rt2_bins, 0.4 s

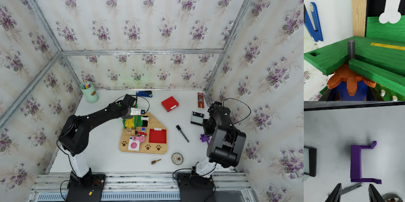R 258 -418 99, -1 -5 -100, -100 6 0, 41. L 422 95 116, 57 -3 -82, -82 5 -57, 43. Camera -127 -60 887, 64 -1 -77, -1 -100 0

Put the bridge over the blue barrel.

0 127 126 108 129 126 128 138 127 128 130 128 128 128 86
